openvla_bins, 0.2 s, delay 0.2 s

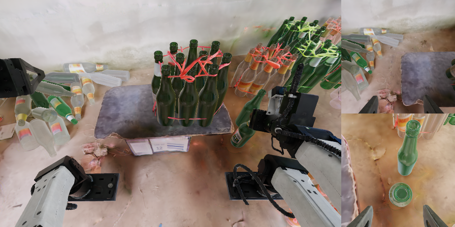R 332 15 562, 17 -17 97, 98 17 -14, 63. L -327 -88 346, -2 -35 94, 100 -5 0, 56. Camera 543, -3 -56 -83

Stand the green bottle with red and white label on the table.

130 129 140 127 129 128 169 128 128 128 128 128 128 152
